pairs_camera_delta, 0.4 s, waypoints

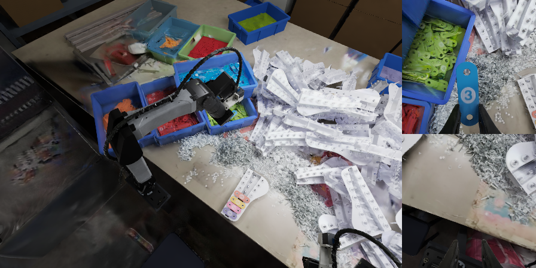R 329 385 559, 10 13 99, 96 24 -13, 29. L 99 -64 747, 43 22 87, 57 68 -46, 23. Camera 823, 0 -50 -87

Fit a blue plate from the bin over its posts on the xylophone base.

R: position x=+0 y=+0 z=+0 grip=-1 | L: position x=+41 y=+100 z=-9 rotation rx=+0.0 ry=+12.6 rz=+30.4 grip=-5
